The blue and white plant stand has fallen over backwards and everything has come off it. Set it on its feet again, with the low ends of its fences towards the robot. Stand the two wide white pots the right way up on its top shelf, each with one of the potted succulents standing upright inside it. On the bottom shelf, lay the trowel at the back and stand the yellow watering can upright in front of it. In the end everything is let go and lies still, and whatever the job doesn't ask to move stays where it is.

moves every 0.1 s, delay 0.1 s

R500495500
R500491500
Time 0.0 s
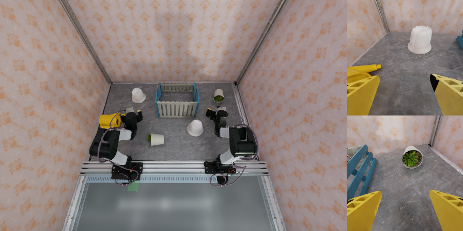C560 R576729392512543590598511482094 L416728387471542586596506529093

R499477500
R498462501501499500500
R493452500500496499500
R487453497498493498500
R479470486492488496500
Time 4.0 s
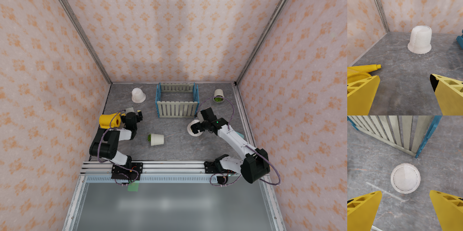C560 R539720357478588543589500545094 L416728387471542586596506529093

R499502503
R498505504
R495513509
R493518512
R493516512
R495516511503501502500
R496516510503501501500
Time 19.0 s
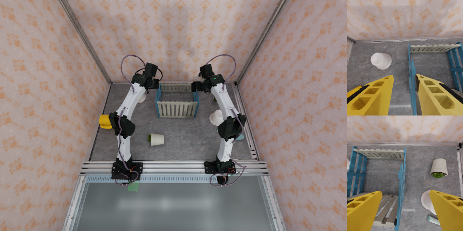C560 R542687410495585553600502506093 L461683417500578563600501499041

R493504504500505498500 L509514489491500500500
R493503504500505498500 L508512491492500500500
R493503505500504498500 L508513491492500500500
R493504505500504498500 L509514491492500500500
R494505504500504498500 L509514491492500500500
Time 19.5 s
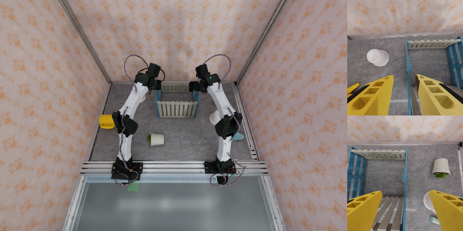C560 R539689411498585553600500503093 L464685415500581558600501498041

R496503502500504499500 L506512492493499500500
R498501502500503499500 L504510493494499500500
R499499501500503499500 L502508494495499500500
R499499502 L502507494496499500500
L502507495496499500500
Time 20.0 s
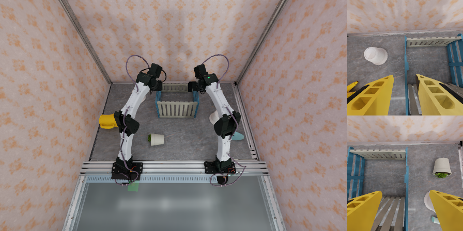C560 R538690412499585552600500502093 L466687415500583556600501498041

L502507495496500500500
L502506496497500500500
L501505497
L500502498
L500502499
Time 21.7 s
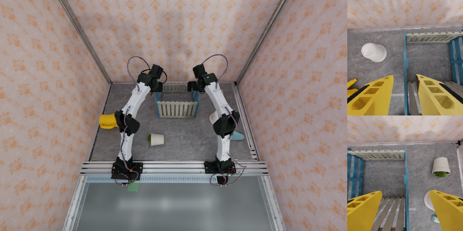C560 R537690412501585552600499499084 L466690413500585552600501499041

R499509506501500501462 L503503508
R499513510502500501482 L504508512
R499517514502500501491 L505513515503500500500
R499518516 L505517517
R500514515 L504519516
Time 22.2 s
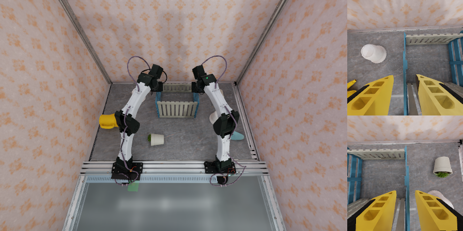C560 R537693413502586552600498499037 L467690414500585553600501499041

R501514514 L502516515
R501513512 L502516515
R501514512 L501519514
R501515511 L501521514
R502512510 L501519512
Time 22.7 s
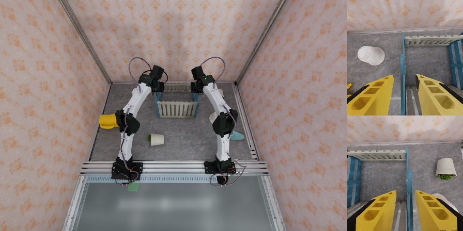C560 R536697416501585552600499499037 L468693417501584555600500499041

R502512510 L501519512
R503512511 L500519512
R503511510 L500518511
R504510508 L500517510
R504509507 L499516509
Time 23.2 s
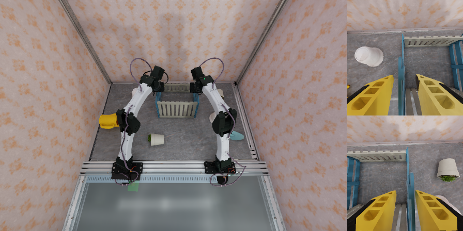C560 R536699418501585553600499499037 L468695418501584555600500499041

R504507506 L499514508
R503507506 L499514508
R503507505 L499514507
R503506504 L498513506
R501503503 L498508504
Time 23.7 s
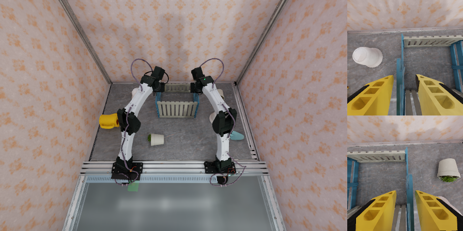C560 R537700418502585553600499498037 L469697419501584554600500498041

R499500502 L498502503
R497498501 L498498502
R498499500 L499496501
L500497501
L500497500
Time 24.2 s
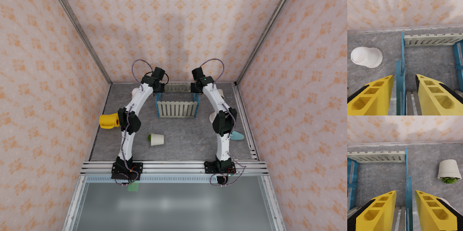C560 R537701419501585553600499499037 L468699420500584554600501498041

L500497500
L500497500
L500497500
L500497500
L500497500
L500497500
R500499499500500500464 L500497500500500500460
R500499499500500500464 L500497500500500500460
R500499499500500500486 L501499499500500499483
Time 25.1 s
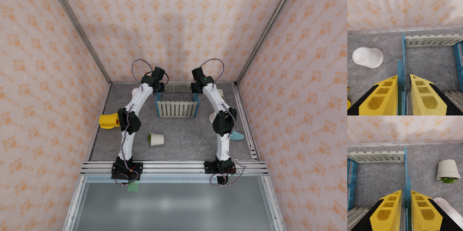C560 R538701419502585553600499499012 L468699421499584554600502499014

R497499499500499501492 L504500498500501498492
R497499499500499501492 L505500498500501498492
R497499499500499500492 L504500498500501499492
R498499499 L503500498
R498499499 L502500499
R498499499
R498499499
R498499499
R498499499
R498499499
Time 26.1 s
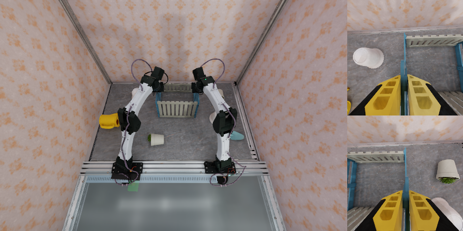C560 R538701420502585553600499498010 L467699421499584554600502499010

R498499499
R498499499
R498499499
R498499499
R498499499
R498499499
R498497499 L500496499
R498494499 L500493499
R498486496 L499485496
R498478494 L499478494
R497476487 L499475487
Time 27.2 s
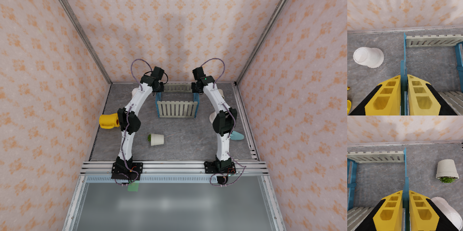C560 R538699419502585553600499499010 L467697420499584554600502499010

R497480481 L499479481
R498487474 L499486475
R497483468 L499482469
R499477466504501501492 L502476469504501499492
R501473467506502500492 L504474472506502498492
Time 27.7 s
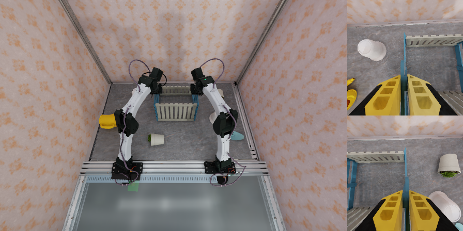C560 R536699412500588548600499501010 L464696412498587549600503500010

R502475470507502500492 L505476474507502498492
R501477473508502500492 L504479477508502498492
R501480474508502500492 L504480478508502499492
R500480474508502501492 L504480479508502499492
R500479476509502501492 L504479480509502499492
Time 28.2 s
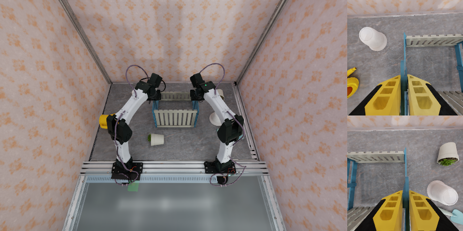C560 R534697398501589546600499501010 L463695398498588547600502500010

R500480476509502501492 L503480480509501499492
R500481477509502501492 L503481481509501499492
R500482478508502501492 L503481482508501499492
R501489485508502501492 L504489490508501499492
R501495492508502501492 L505495496508501499492
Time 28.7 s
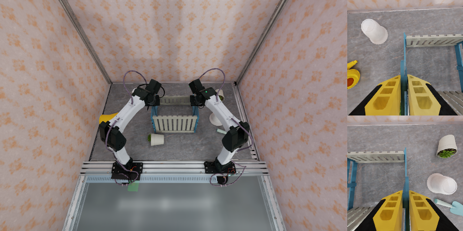C560 R533696387501588547600498501010 L462694387499588548600501500010

R502496498508502501492 L506496503507502499492
R502496503508502501492 L506496507508502499492
R503495504508502501492 L506495509508502499492
R503497503507502501492 L506497508507502499492
R503498502506502501492 L507498508506502499492
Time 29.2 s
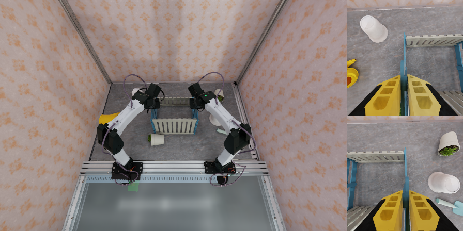C560 R533699385501587549600498501010 L462697385499587550600501500010

R504499502506502501492 L508499507505502499492
R504500501505502500491 L508501506504502499492
R504502500504502500492 L507503505504502499492
R504500500504502500492 L507502505503501499492
R504499499503502500492 L507500504
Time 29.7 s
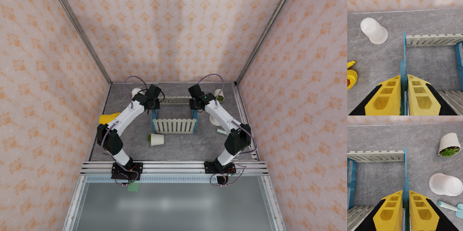C560 R533701386501586551600499501010 L462699386498585553600502500010

R504498498 L507499504
R504498498 L507499504
R504498498 L507499503
R504498498 L507499503
R504498498 L507499504
R503498499 L506499504
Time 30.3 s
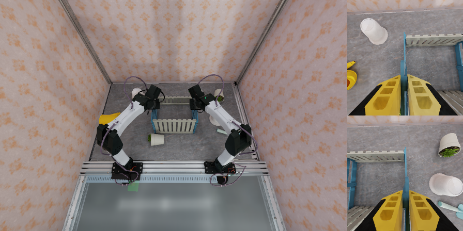C560 R533701386501585552600499500010 L462699386499585553600502500010

R502498501 L505499504
R501498501 L504499504
R501498501 L504499504
R501498502 L504499504
R501498502 L503499504
R501498502 L503499504
R501498502 L503499504
R500498502 L503499503
R500498502 L502499503
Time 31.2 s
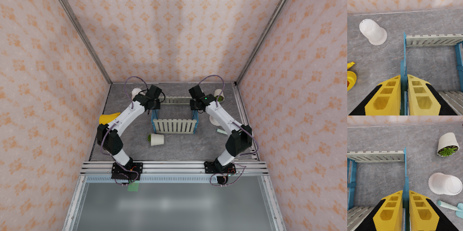C560 R534701385502585553600499499010 L463699386499584554600502499010

R499498501 L502499502
R499499501 L502499502
R499499501 L501499501
R499499501
R499499501
R499499501
R499499501501499501532 L501499501500500499531
R499499501501499501532 L501499501500500499531
R499499501500499501523 L498499499500500500523
R506502499 L487502494497498503500
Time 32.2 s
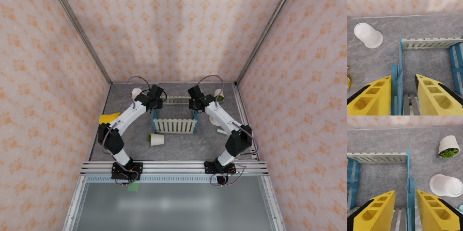C560 R532700386501584555600499500040 L467698388503582557600498497039

R508503498 L486502493496498503500
R506502498 L487502492496499503500
R505499496 L489498490496499503500
R504495493 L489493488497499503500
R503484488 L491480483498499503500
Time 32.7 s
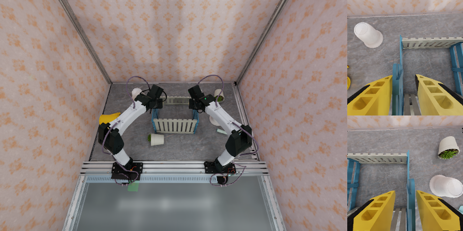C560 R532700386501583555600499500040 L466699388503583555600499497039

R502475484 L493467480
R501463481 L493454475
R501458478 L492448470
R501459477 L488453474498499503500
R503464478496502499500 L483462480495499504500
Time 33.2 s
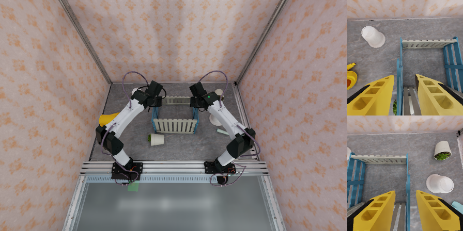C560 R533689383499583556600500501040 L467686384504583556600497497039

R508476491493504499500 L476483498491499506500
R512487502490505499500 L473504513487500507500
R510502506489504498500 L477522515485500508500
R510518515487504498500 L478531517484503507500
R508524519486502499500 L480526516485505505500
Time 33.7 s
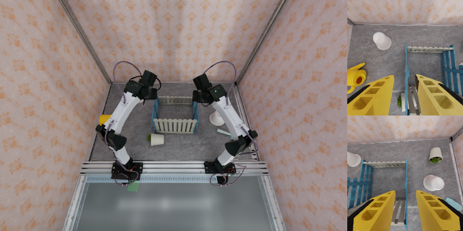C560 R535675383499583556600502499040 L460677389501585553600497502039

R506519522488502501500 L482517517488506503500
R506518526490501502500 L476518521488505502500
R505520526490499502500 L475523519487506501500
R504521526491499503500 L476525517487506501500
R503527528490499503500 L474528517487506500500
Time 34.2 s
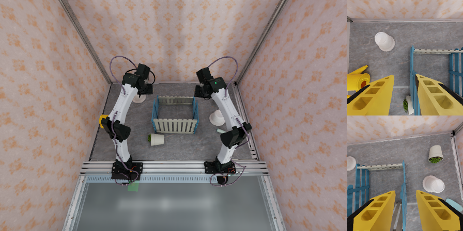C560 R540678393499586551600505494040 L451681400501589546600498502039

R501531528490498503500 L475528517487507499500
R500529525491498502500 L479525514489507499500
R499537524489498502500 L498525514492505501500
R497542523488498501500 L519525513494505502500
R496539519489498501500 L525521511496504502500
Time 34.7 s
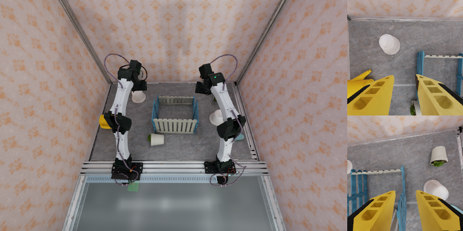C560 R542685404497589546600507493040 L442687411503591541600496502039

R494543513487498500500 L532524508496503503500
R493544508487497499500 L533527504495500504500
R492546507486497499500 L535527506497499505500
R494539504488498499500 L524525502496498505500
R493539501487498498500 L513536494490498506500
